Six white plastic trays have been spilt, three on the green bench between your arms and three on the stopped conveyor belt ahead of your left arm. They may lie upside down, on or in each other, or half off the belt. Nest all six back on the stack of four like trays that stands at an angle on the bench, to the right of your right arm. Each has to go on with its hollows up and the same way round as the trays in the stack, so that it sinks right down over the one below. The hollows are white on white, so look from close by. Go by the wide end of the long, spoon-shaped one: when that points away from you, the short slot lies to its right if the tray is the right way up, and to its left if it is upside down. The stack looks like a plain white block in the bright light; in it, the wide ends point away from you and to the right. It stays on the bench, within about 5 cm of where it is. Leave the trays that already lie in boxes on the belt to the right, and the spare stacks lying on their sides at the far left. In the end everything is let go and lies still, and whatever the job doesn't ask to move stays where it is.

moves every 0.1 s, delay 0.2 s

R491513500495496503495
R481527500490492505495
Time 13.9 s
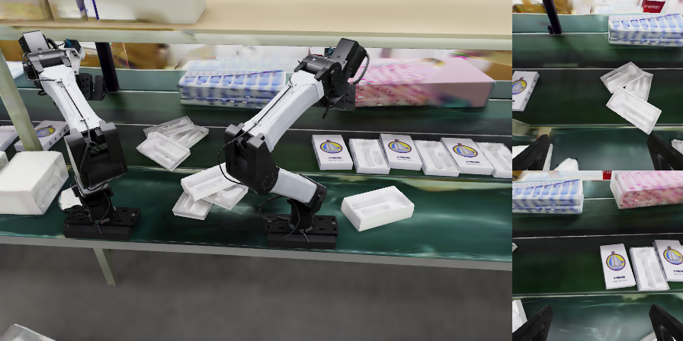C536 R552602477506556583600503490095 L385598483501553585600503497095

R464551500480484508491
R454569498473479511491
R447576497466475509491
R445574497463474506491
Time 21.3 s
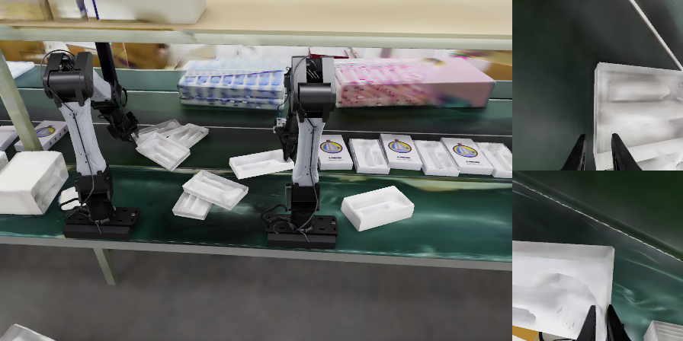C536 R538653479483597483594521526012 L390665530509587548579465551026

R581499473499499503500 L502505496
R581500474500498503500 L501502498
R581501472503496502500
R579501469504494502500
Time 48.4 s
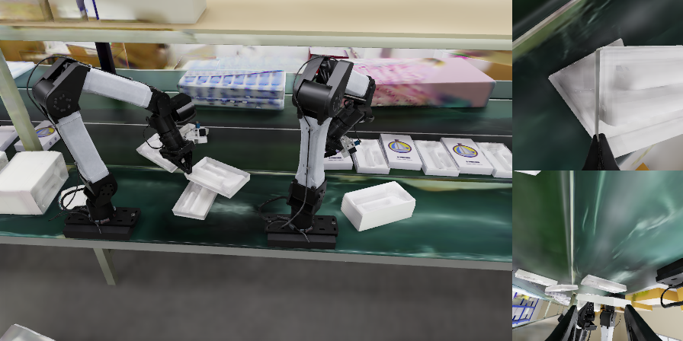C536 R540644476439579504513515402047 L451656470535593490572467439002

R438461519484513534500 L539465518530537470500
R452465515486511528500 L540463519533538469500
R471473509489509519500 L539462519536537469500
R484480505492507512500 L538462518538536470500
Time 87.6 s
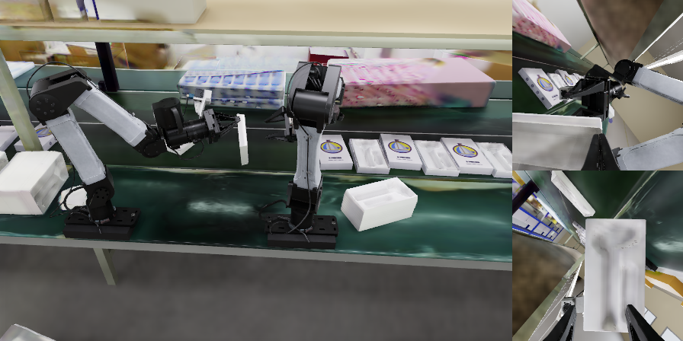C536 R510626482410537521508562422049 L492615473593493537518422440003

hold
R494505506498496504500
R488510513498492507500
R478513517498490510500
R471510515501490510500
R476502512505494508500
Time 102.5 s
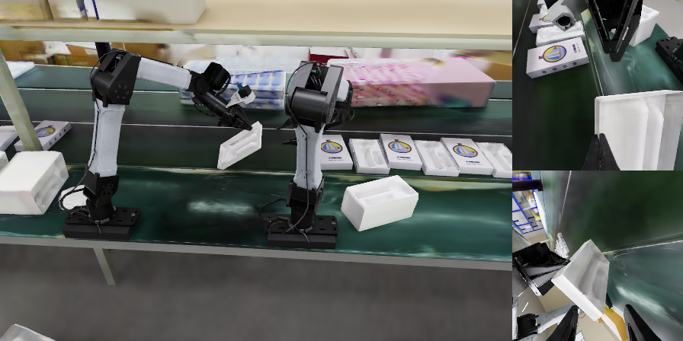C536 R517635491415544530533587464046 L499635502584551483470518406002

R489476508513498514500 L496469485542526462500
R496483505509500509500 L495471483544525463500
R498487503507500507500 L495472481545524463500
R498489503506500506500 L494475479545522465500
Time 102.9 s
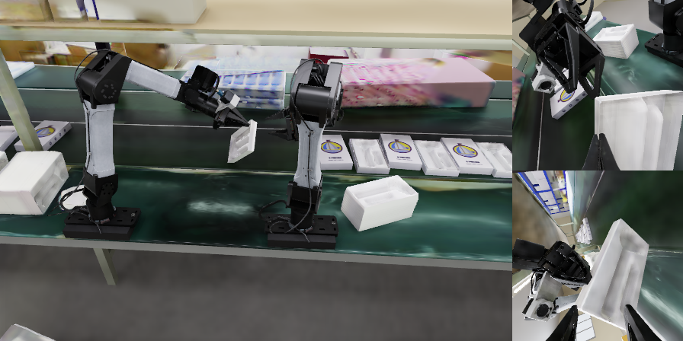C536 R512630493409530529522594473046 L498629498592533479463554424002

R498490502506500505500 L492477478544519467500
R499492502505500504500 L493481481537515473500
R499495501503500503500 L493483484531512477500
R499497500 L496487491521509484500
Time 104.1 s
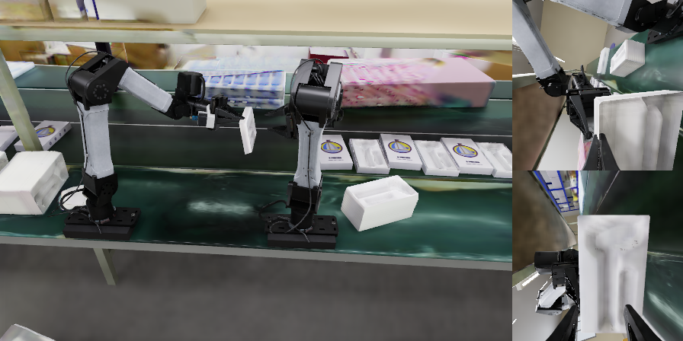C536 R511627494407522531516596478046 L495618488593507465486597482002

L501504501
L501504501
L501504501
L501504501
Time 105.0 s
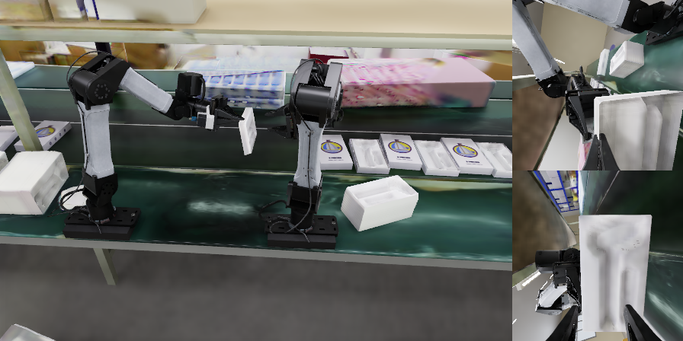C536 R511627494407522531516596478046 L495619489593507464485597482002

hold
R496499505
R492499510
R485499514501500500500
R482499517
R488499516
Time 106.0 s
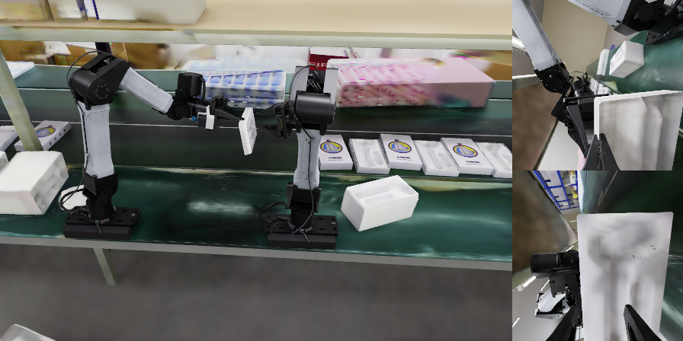C536 R503628496407521528515596476046 L495619489593507464485597482002

R495496512504503499500
R497496510504502499500
R496498509503502499500
R496498508503502498500
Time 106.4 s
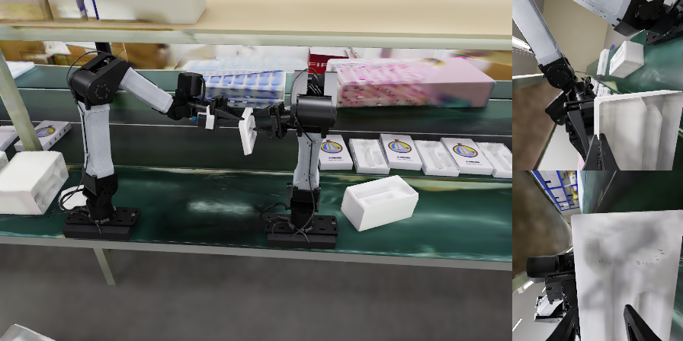C536 R499628497407521529514596475046 L495619489593507464485597482002

R495499507503502498500
R495498507504502498500
R495498507504502499500
R496498508504502499500
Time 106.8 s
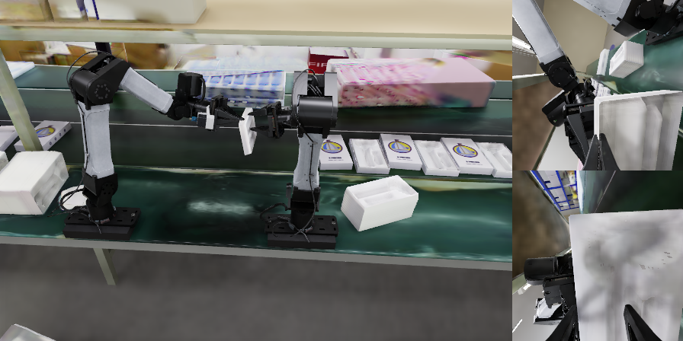C536 R497629498407521529514596474046 L495619489593507464485597482002

R498497508505502499500
R500497508505502498500
R501497507504502498500
R502497506504502498500
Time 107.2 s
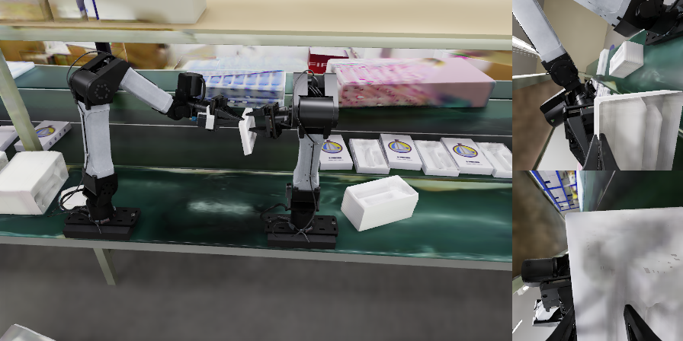C536 R496629498407521529514596474046 L495619489593508464485597482002

R502496506504502499495
R502496506504502499495
R502497505504501499491
R501498503503501499491
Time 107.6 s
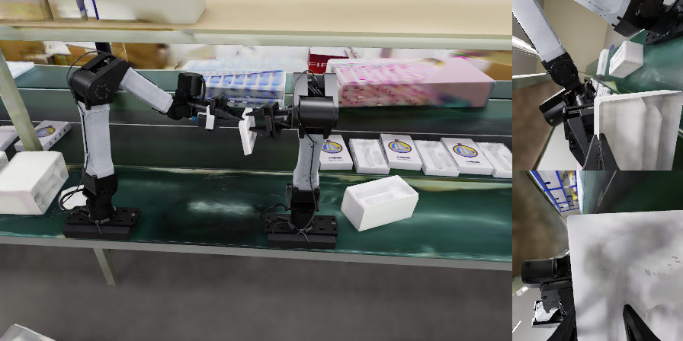C536 R496629499407521530514596476042 L495619489593508464485597482002

R501499502502500499491
R501500501501500499491 L500498500
R501500501501500500491
R501500501500500500495
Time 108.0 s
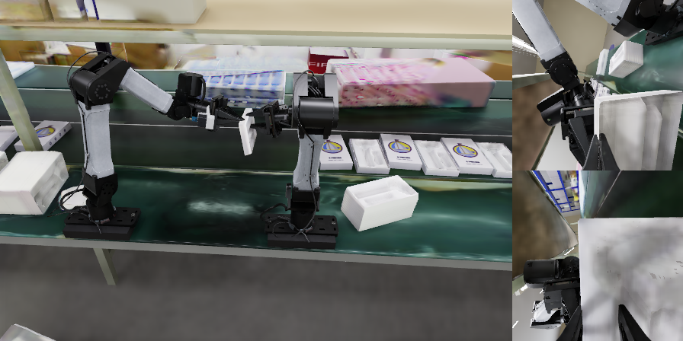C536 R496628499407521531514596477034 L495620489593508464485597481002

R500500501501500500495
R500500501500500500495
R500500501500500500506
hold
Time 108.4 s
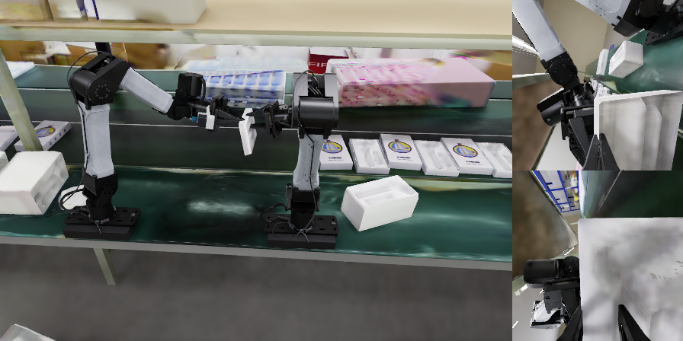C536 R496628499407521531514596477034 L495620489593508464485597481002

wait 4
L500499500500500500524
L500498500500500500524
L500499499500500500515
hold
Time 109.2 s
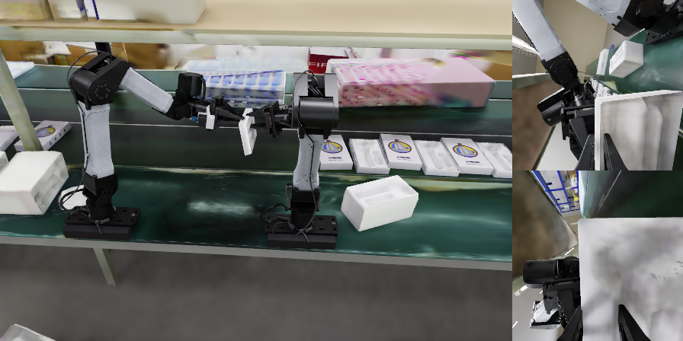C536 R496628499407521531515596477034 L495619489593508464485597482025

hold
L499501499
L499501499
hold
R511499500500502498500 L484504500
R521500499499504496500 L469506501
R539508494494514488500 L459505504500500500534
R550519487488521481500 L459503504500502500534
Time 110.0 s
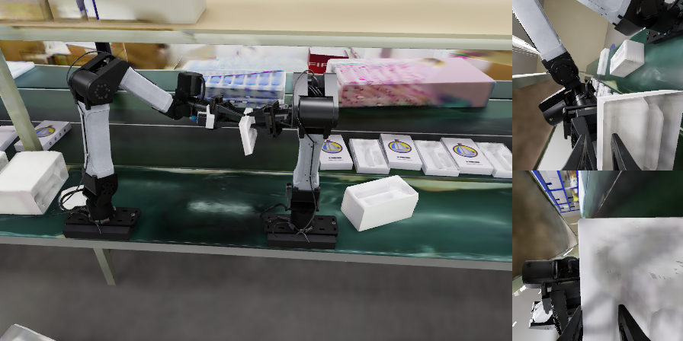C536 R499628501408522533516596479034 L492620490594508466485597481025

R561526475483526473500 L474502499500504500517
R568528468480528467500 L486504493499505500500
R575529459477527464500 L494505490499505500500
R578531452473526463500 L496503492499504500500
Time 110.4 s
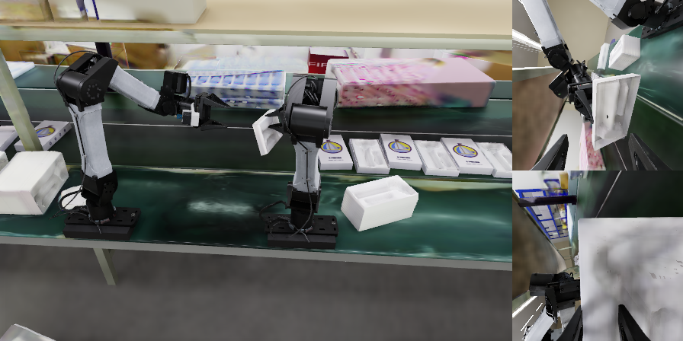C536 R515630500424540551527591468034 L483619493595508468486597482059

R578530444470523463500 L497503492499503500500
R576528438469520464500 L497502493499503500500
R574523432468517466500 L498501494
R573518429468516468500 L498501495
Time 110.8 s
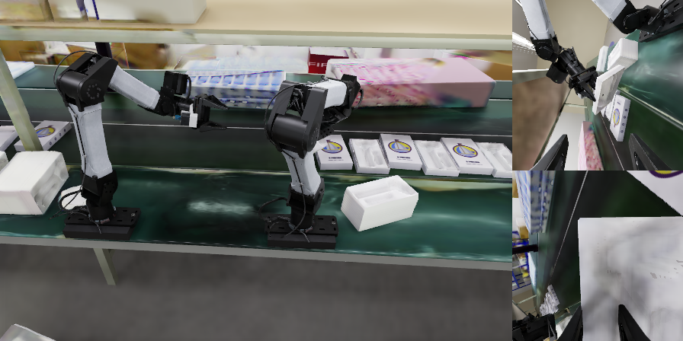C536 R546636490468575558545565439034 L482620492594508466485597482059

R570515428468515472500 L499501497
R568515427468515475500 L499501498
R561518430469515481500
R555520434471515485500
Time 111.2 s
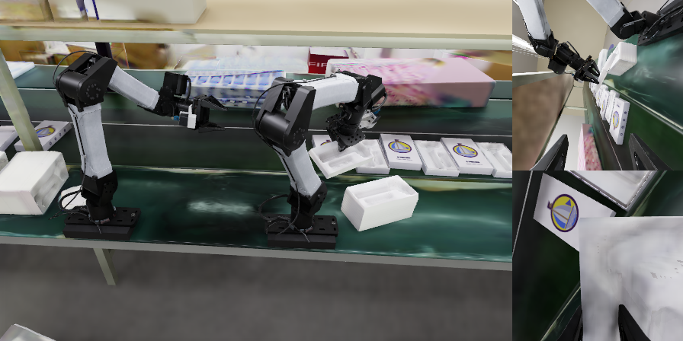C536 R568639474502591542546536419034 L481620491593507465485597482059

R541517446477512490500
R531513457482509492500
R516509473488505495500
R505507483492503498500
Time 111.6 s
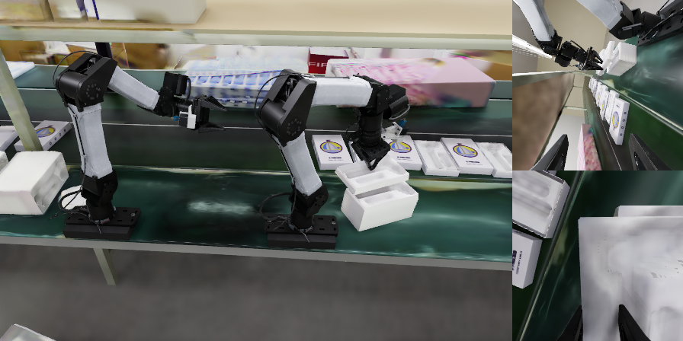C536 R587644456522596515534507406034 L481620491593507465485597482059

R499506490495501500500
R496507491496501502500
R495507491496501502500
R494507492496502503500
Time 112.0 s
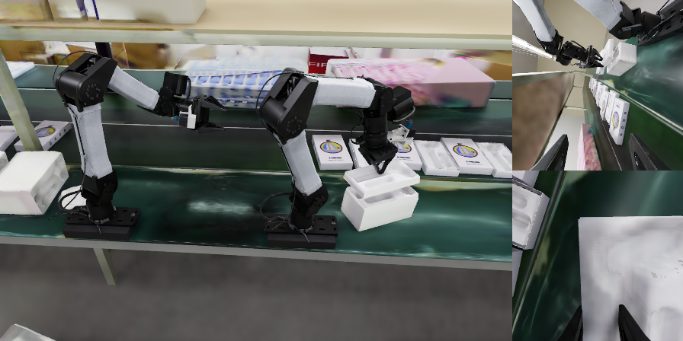C536 R590644454526596512533503406034 L481620491593507465485597482059

R494507493497502503500
R494506494498501503500
R494504496498501502500
R496502497
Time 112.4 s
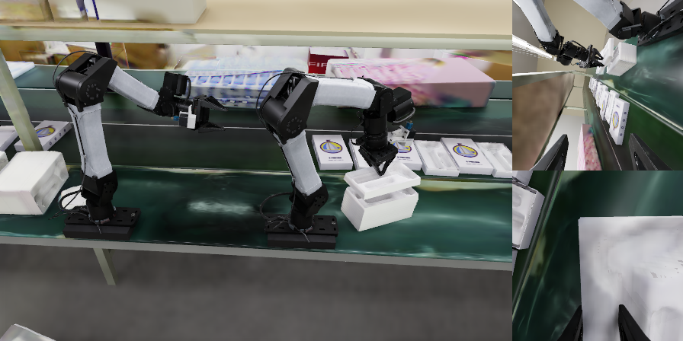C536 R590645452526596509532501405034 L481620491593507465485597482059

R497500499
hold
hold
hold
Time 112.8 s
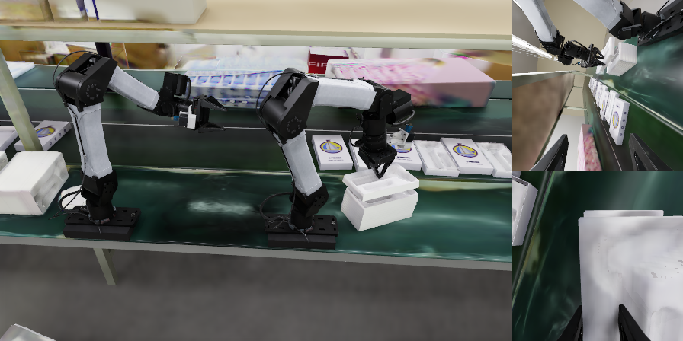C536 R589646451524597507532499405034 L481620491593507465485597482059

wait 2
R503500502
R507501503
R510503505
R513505506
R514506507
R515506507
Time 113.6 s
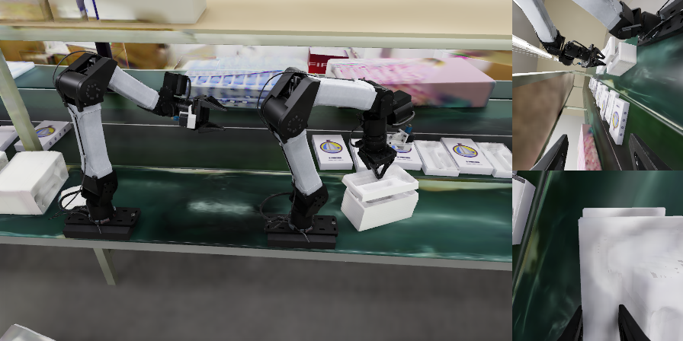C536 R589647451522597507532499405034 L481620491593507465485597482059

R513507507
R510509506
R507511504
R507511503
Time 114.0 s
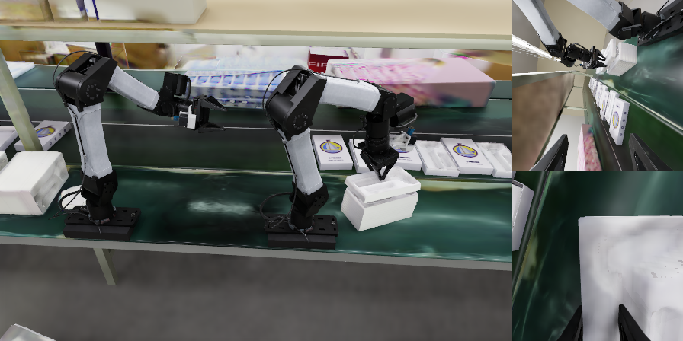C536 R591650452523597507532499405034 L481620491593507465485597482059

R507511503
R507511504
R506508504
R507508504
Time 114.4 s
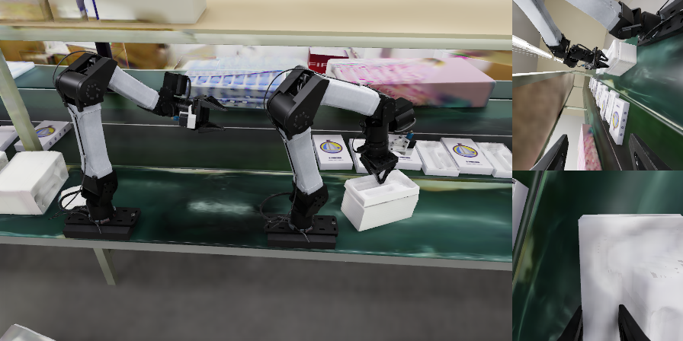C536 R591653452523597507532499405034 L481620491593507465485597482059

R506509503
R506508503
R504507502
R504506502
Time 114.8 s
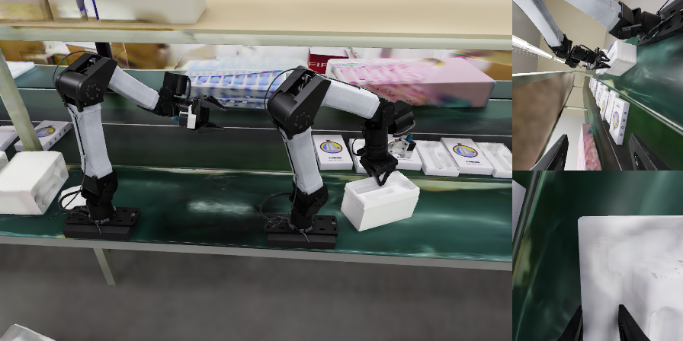C536 R592655452524597507531499405033 L481620491593507465485597482059

R504505502
R504504502
R503503502
R503503502
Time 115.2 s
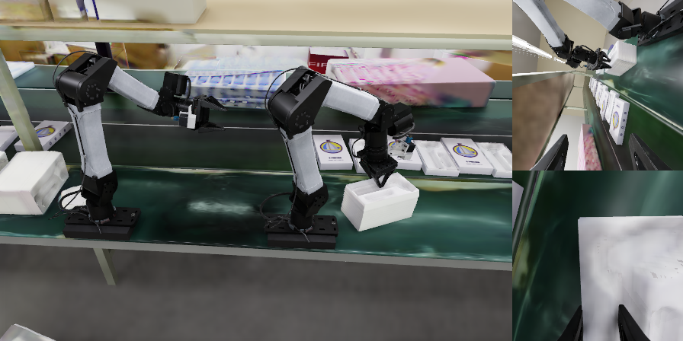C536 R592656453524597507531499405033 L481620491593507465485597482059

R503502502
R503502502
R502501502
R502500501
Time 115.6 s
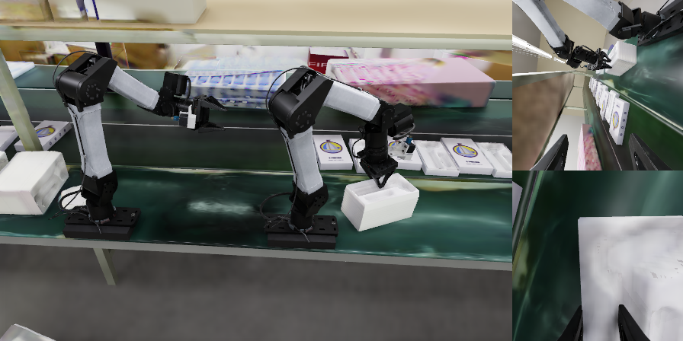C536 R593656453524597507531499405033 L481620491593507465485597482059

hold
hold
R501500501501500500514
R501499501501500500514
R500500501500500500509
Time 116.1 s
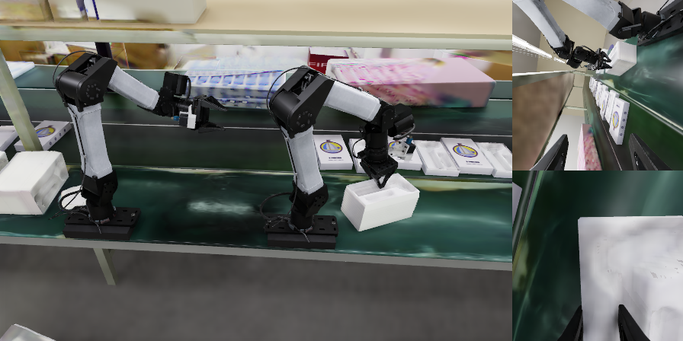C536 R593657453524597507531499405038 L481620491593507465485597482059

hold
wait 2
R499484499
R499469499
R497457499501500500513
